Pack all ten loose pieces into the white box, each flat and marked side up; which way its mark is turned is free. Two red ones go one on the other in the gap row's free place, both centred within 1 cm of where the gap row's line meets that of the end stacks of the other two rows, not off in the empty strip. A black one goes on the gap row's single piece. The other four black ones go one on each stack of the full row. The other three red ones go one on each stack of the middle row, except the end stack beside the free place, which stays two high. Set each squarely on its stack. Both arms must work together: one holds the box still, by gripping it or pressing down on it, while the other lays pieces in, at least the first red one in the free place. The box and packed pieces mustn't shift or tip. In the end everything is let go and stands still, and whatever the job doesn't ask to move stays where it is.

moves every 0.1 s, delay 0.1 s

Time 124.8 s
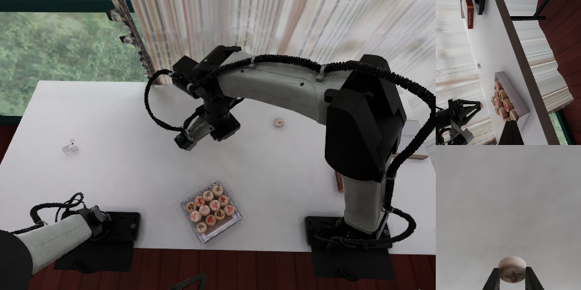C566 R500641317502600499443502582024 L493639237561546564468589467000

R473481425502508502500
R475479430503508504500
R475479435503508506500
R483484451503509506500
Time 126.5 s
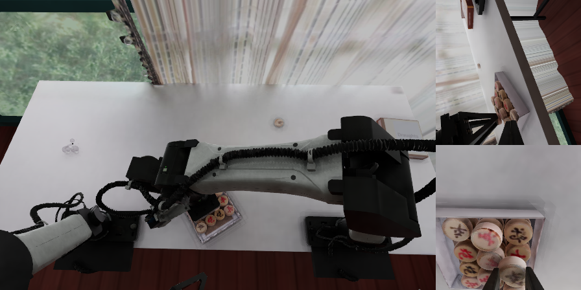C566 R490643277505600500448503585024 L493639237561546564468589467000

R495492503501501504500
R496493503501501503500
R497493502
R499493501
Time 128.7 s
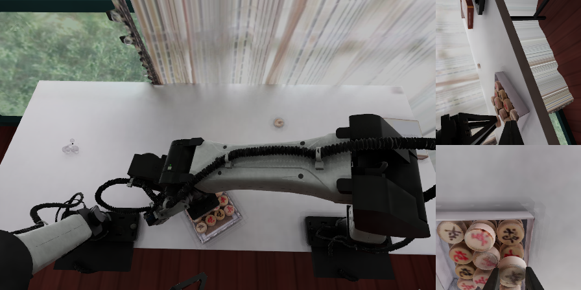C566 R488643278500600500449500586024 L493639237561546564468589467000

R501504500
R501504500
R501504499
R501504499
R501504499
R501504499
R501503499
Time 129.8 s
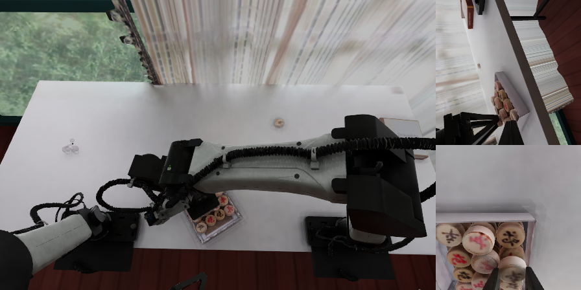C566 R489644278501600500449500586024 L493639237561546564468589467000

R500500500500500500511
R500500500500500500506
hold
hold
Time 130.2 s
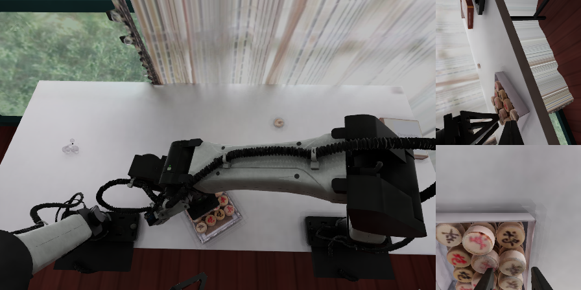C566 R489644278501600500449500586035 L493639237561546564468589467000

hold
R500496500
R500492500
R500484501
R501477503
R511476512500500501514
R523476522500500501514
R542478537500500501508
R557478546
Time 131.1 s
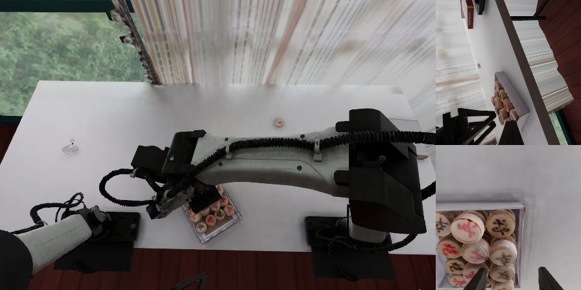C566 R491643283501600500450501587048 L493639237561546564468589467000

R564480552
R563482554501496503500
R562485554502494503500
R560486554502493503500
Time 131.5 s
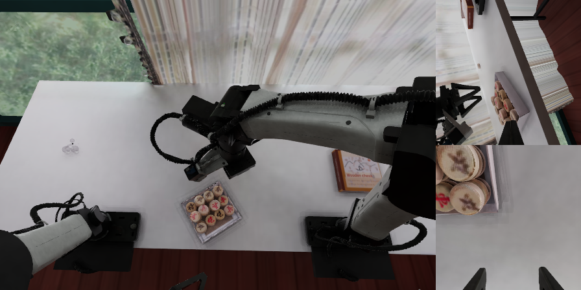C566 R512641302503600498454503589048 L493639237561546564468589467000

R559486555503492504500
R559486556503492504500
R557488553504492503500
R554490551504491503500
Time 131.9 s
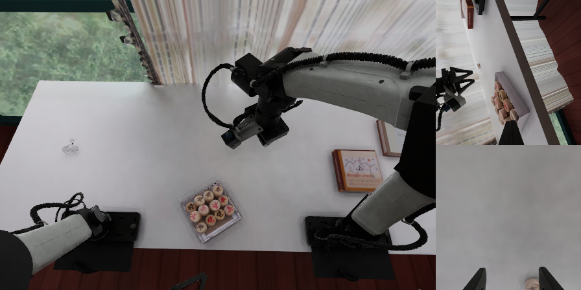C566 R533641321503600497456504590048 L493639237561546564468589467000

R539497544504491502500
R528504538504492502500
R514511524503493501500
R504512515503494501500
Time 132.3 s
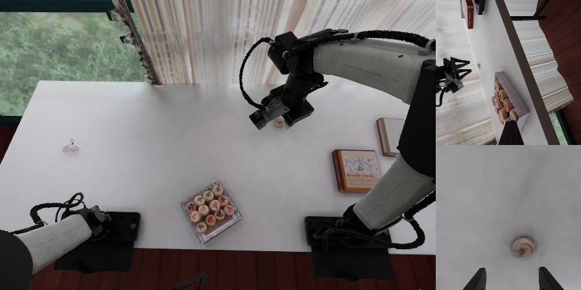C566 R548643334502600498453503588048 L493639237561546564468589467000

R499508510503496501500
R499507505502497501500
R499504501
hold
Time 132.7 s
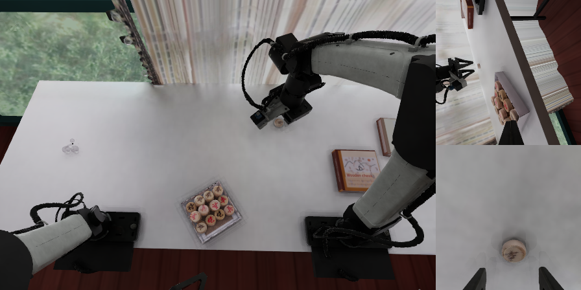C566 R548646337501600500449500586048 L493639237561546564468589467000

hold
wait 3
R500505499
R500510499
R499513500
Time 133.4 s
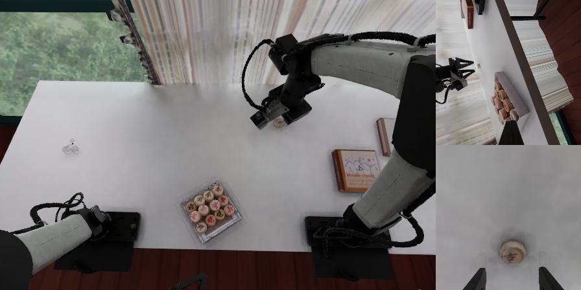C566 R548647337500600501449500586048 L493639237561546564468589467000

R499514501
R498510502
R498507503
R498504503
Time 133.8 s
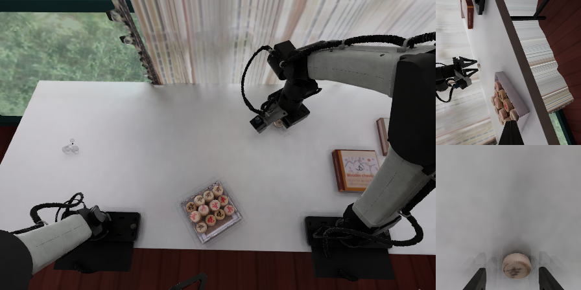C566 R548651337501600500449501586048 L493639237561546564468589467000

R499502502
hold
hold
hold
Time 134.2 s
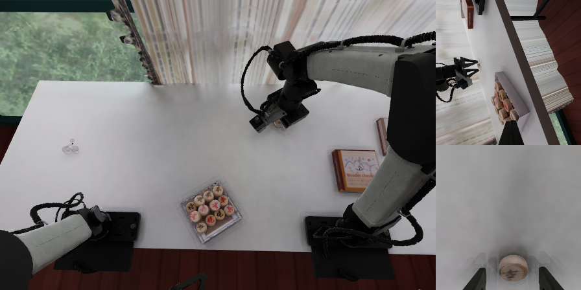C566 R548651337500600501449500586048 L493639237561546564468589467000

R500501500500500500469
R500501500500500500469
R500501500500500500484
R500500500500500500494
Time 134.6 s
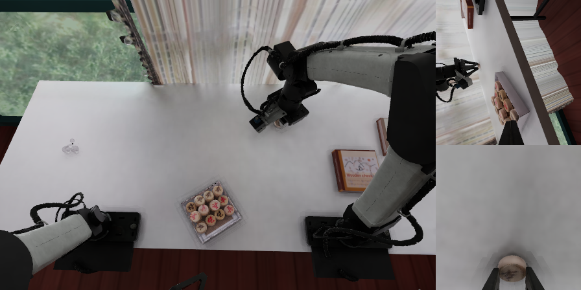C566 R548651337500600501449500586024 L493639237561546564468589467000

R500500500500500500494
R500500500500500500494
R499496499500500500504
R499491499
R489478495
R480464491
R459453481
R443446474
R433452463501504500500
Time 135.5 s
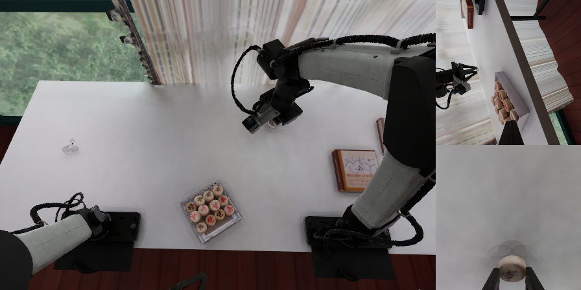C566 R539647334501600500445500584024 L493639237561546564468589467000

R430460457500506500500
R433471451500508500500
R435478450499510500500
R439485446499510499500
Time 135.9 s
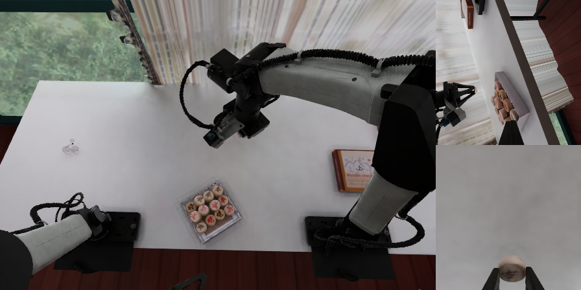C566 R515638320499600502441498581024 L493639237561546564468589467000

R440490444498511498500
R446493439498510498500
R449492436499510498500
R460492433499510498500
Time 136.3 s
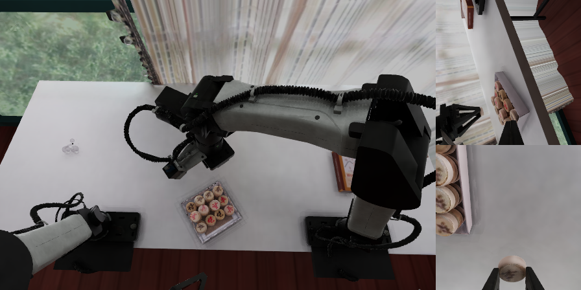C566 R494638300499600501442498581024 L493639237561546564468589467000

R466491434499510499500
R480495446499510498500
R488498459500510498500
R496503478500509499500
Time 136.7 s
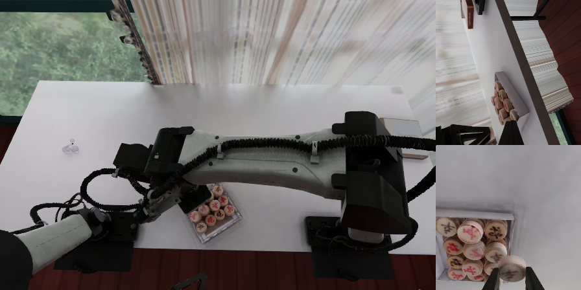C566 R483638278499600501443499582024 L493639237561546564468589467000

R499506491500508499500
R500507499500507499500
R499507500500505500500
R498505500500504501500
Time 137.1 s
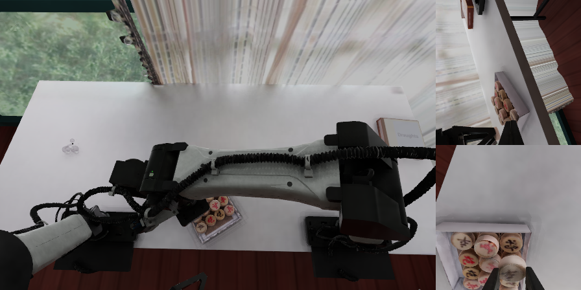C566 R484640275501600500446500584024 L493639237561546564468589467000

R498502500500504501500
R497500500500503501500
R497498501500503502500
R497499501500503501500
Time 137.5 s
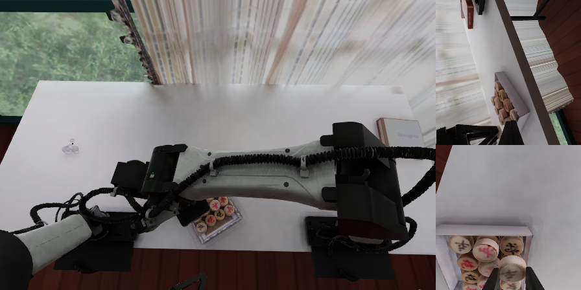C566 R484641275501600500447500585024 L493639237561546564468589467000

R497499500500503501500
R497498500
R497499500
R497498500
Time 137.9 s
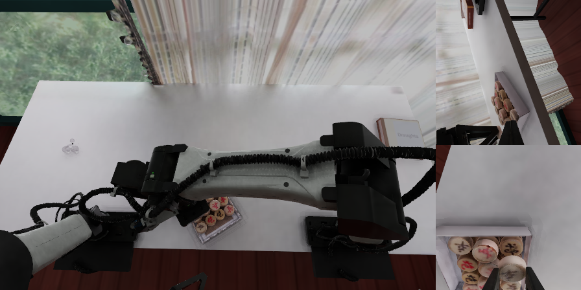C566 R484641275501600500448500586024 L493639237561546564468589467000

R497498500
R497498500
R497497500
R497497500
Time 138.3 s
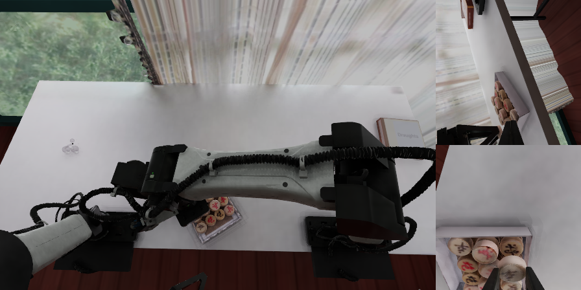C566 R484642275502600500449500586024 L493639237561546564468589467000

R497497501
R498498500
hold
hold
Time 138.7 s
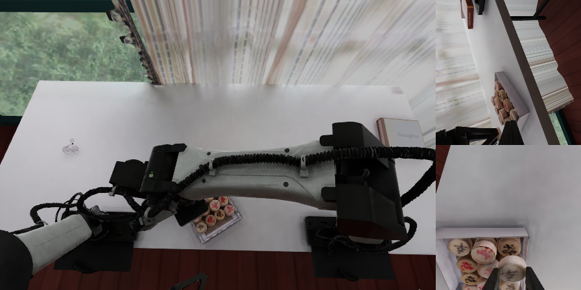C566 R483641275500600501449500586024 L493639237561546564468589467000

hold
R500503499
R500506498
R500509497
R500510497500499500500
R501510497
R503510496
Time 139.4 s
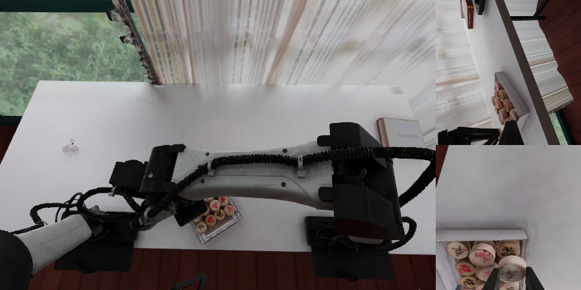C566 R482642275500600501449499586024 L493639237561546564468589467000

R505510496
R506509496
R507509496
R507509496
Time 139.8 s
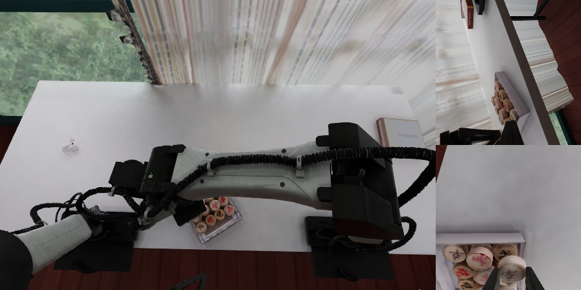C566 R481642275499600501449499586024 L493639237561546564468589467000

R507508495
R506506496
R503503497
R501501499
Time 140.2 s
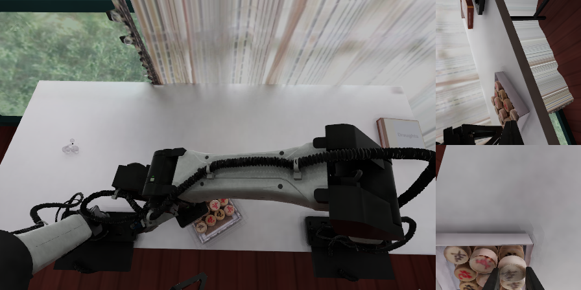C566 R483644274501600500449500586024 L493639237561546564468589467000

hold
hold
R501501500500500500514
R501501500500500500510
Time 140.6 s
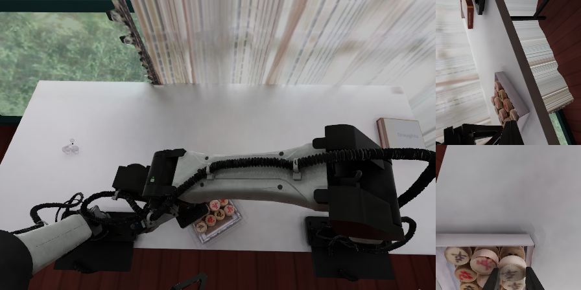C566 R483644274501600500449500586026 L493639237561546564468589467000

R500500500500500500506
hold
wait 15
R499496500 L500500500500500500540
R499493500 L500500500500500500540
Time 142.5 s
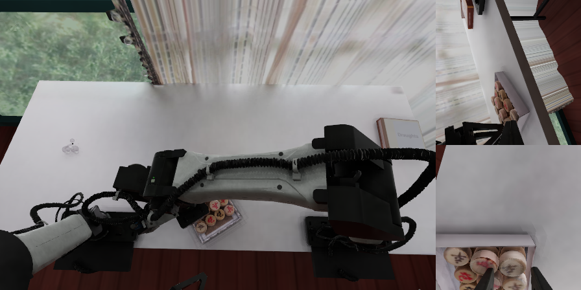C566 R483644274501600500449500586034 L493639237561546564468589467007

R502484500 L500500500500500500536
R505476501 L500500500500500500513
R522464503 L500500500500500500506
R539454505
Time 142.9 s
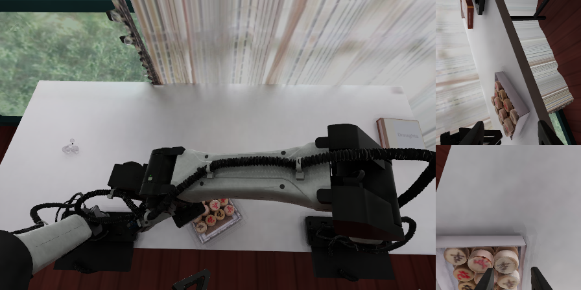C566 R481642274498600501449498586034 L493639237561546564468589467051

R558449508500500498522
R571449511500499498522
R568464509499499496512
R555478506499498494500
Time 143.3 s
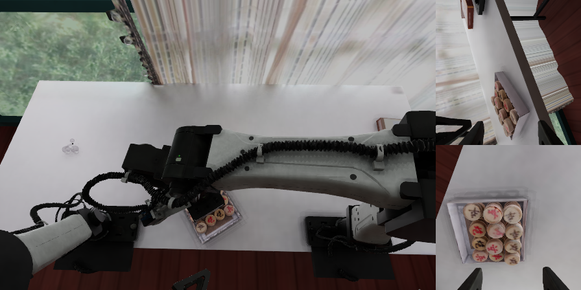C566 R492628277495600502450496586056 L493639237561546564468589467051

R537492501498498493500
R528499498498498493500
R523499498499498495500
R521499498499498495500
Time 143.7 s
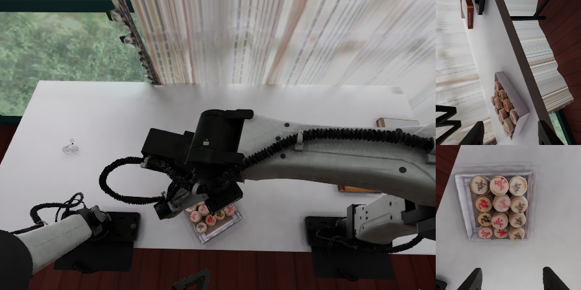C566 R498624279496600502449497586056 L493639237561546564468589467051

R520498498499499496500
R519497499499499496500
R517496499499499497500
R511496499
